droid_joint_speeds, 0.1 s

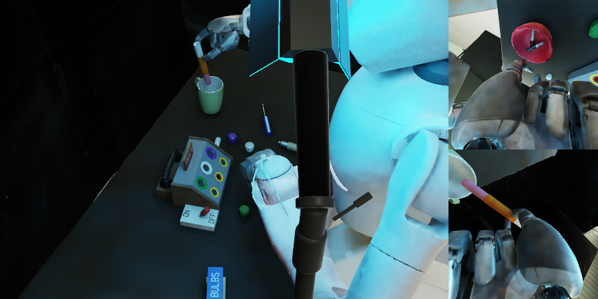R joints 77 -60 8 89 -54 -9 -28, 597 -236 224, 36 66 -66, -80 58 14, 16, tips -38 -89 194, -36 -112 195, -20 -80 96, 0 -81 91, 19 -87 80. L joints 23 -47 41 123 -122 31 -9, 292 10 101, -18 -37 -91, 89 -46 1, 36, tips -43 78 198, -42 123 199, -19 77 100, 2 78 95, 21 84 84. Camera 150 739 984, 25 -63 -73, -93 -36 0

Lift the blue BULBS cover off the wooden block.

[0.00, 0.00, 0.00, 0.00, 0.00, 0.00, 0.00, 1.00, 0.000, 0.000, 0.000, 0.000, 0.000, 0.000, 0.000, 0.000, 0.000, 0.000, 0.000, 0.000, 0.000, 0.000, 0.000, -0.71, 0.03, 0.89, -0.08, 0.17, -0.12, 0.12, 0.60, 0.000, 0.000, 0.000, 0.000, 0.000, 0.000, 0.000, 0.000, 0.000, 0.000, 0.000, 0.000, 0.000, 0.000, 0.000]
